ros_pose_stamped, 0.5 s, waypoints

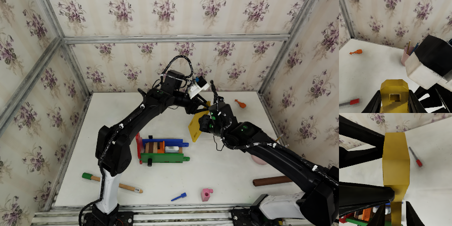R 338 -102 233, 74 26 -62, 2 -93 -37, 28. L 379 -108 291, 4 -92 -38, -98 -12 18, 38. Camera -149 59 875, 64 -2 -77, -2 -100 0
right_pose: {position: {x: 0.3379, y: -0.1018, z: 0.2329}, orientation: {x: -0.898, y: 0.066, z: -0.398, w: 0.175}}
right_gripper: {position: 0.0285}
left_pose: {position: {x: 0.3792, y: -0.1076, z: 0.2907}, orientation: {x: 0.655, y: -0.510, z: 0.363, w: 0.423}}
left_gripper: {position: 0.0377}

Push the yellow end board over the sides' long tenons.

right_pose: {position: {x: 0.3416, y: -0.0996, z: 0.2317}, orientation: {x: -0.896, y: 0.058, z: -0.402, w: 0.179}}
left_pose: {position: {x: 0.3782, y: -0.1066, z: 0.2929}, orientation: {x: 0.655, y: -0.511, z: 0.364, w: 0.422}}
left_gripper: {position: 0.0248}
